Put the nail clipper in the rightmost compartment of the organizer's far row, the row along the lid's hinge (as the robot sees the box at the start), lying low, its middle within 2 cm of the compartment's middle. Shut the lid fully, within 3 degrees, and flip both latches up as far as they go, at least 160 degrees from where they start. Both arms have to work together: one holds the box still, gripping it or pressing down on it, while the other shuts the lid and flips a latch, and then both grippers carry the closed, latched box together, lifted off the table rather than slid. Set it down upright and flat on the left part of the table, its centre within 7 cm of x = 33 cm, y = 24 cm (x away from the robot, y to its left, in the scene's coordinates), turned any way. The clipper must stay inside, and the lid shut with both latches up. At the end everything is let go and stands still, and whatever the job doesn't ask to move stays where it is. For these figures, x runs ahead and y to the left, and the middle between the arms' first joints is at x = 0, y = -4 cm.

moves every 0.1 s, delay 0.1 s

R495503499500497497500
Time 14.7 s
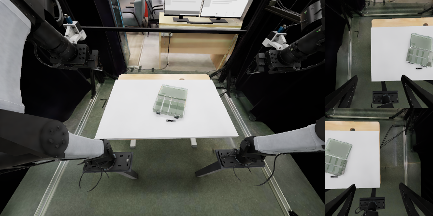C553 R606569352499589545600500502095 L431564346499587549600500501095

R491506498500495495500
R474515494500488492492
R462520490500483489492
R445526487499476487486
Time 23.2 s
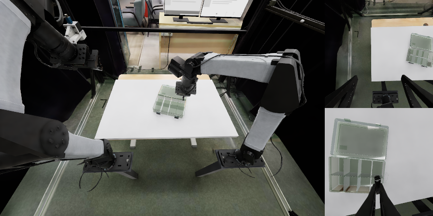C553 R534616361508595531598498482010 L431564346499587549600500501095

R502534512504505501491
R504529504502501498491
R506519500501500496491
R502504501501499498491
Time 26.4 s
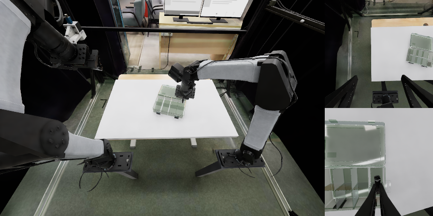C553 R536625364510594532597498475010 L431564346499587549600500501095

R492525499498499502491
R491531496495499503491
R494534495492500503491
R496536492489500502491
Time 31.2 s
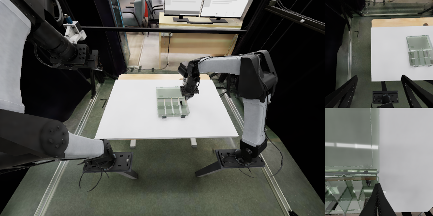C553 R543635369500600502600500507002 L431564346499587549600500501095

R502507499495500500499
R502507498495501500524
R501507498495501500524
R501507498495501500517
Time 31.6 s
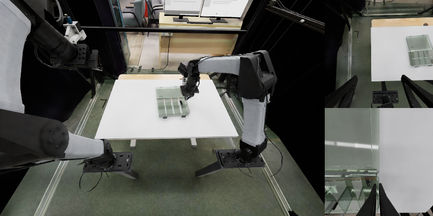C553 R543635370500600502600500509016 L431564346499587549600500501095

R501507499495501500500
R501507499495501500500
R501508499495501501500
R502493498495501500500
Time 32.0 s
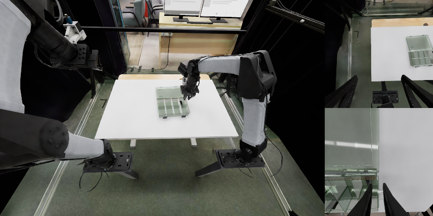C553 R543634370500600502600500509025 L431564346499587549600500501095

R503478496495501500500
R501470505511503501506
R500469513527505501506
R501471510532504502508
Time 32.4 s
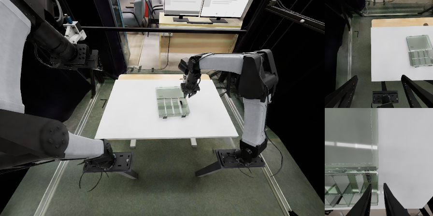C553 R544630370501600506600498508028 L431564346499587549600500501095

R495472510532503504505
R493483509520502505500
R495496504508502503500
R496502504501501503500
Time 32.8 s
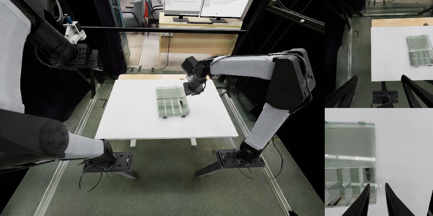C553 R544622369500595531600497508034 L431564346499587549600500501095

R498505501498500502500
R498505500497500502500
R498505500497501502500
R498505500497500502500
R497505500497500502500
R497505500497500502500
R497505500497500502500
R497505500497500502500
R497505500497500502500
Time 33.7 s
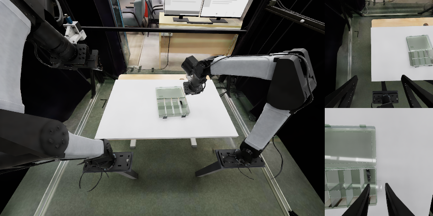C553 R544622370500595532600497508034 L431564346499587549600500501095

R497505500
R498505500
R499503501
hold
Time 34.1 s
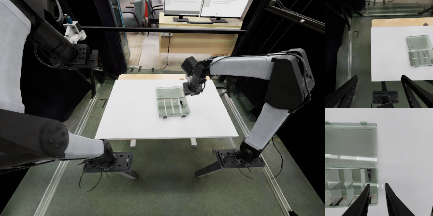C553 R543623369498596529600499508034 L431564346499587549600500501095

R500499502
R500498502
R500498502
R500498502
R500498502
R500498502
R500499502
hold
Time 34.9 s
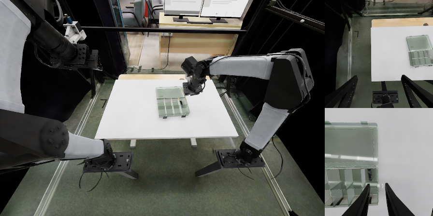C553 R543623369498596529600500508034 L431564346499587549600500501095

hold
hold
R501503497496508503500 L506505505499501496500
R502504495491516507500 L512510509499501492500
R504505490484528512505 L521519516497502486500
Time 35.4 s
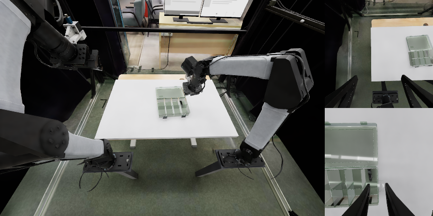C553 R543623369498596528600501505034 L432564347500587549600500501095

R505506486479537516505 L529525521496503481500
R506506484476542518506 L538532529495504476491
R505505483475544519500 L544535533495505472491
R505506483474543518506 L548538535495506470490
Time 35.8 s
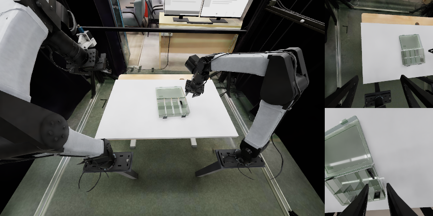C553 R546624368490599513595513470041 L439573352515589543599484499089

R504506482474543518500 L548538535495506469494
R503507484474543518506 L548537535495506469491
R501509485475543518500 L548535535495506469494
R501516485475542519511 L548535535494506469492
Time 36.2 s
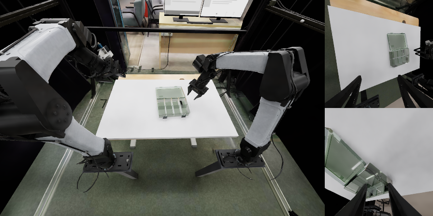C553 R549625368475597501570519431048 L452587361541585532590457497077

R500521487476542520509 L548535534494506468495
R497527490477542520518 L548535533494506468492
R493531493478541520514 L548534531493507468494
R491528492483532516513 L547530533494507468492
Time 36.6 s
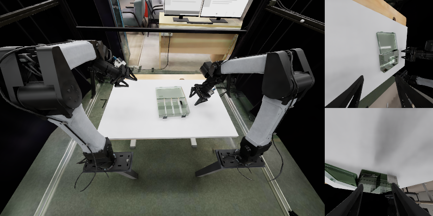C553 R552633365457590494531509405066 L465602370565573522575434499067

R491525492486524511506 L546527535495507468495
R486517492493512506500 L543524532496507468492
R481513491497504502500 L540522530496507469494
R486509490 L533525521497504479500
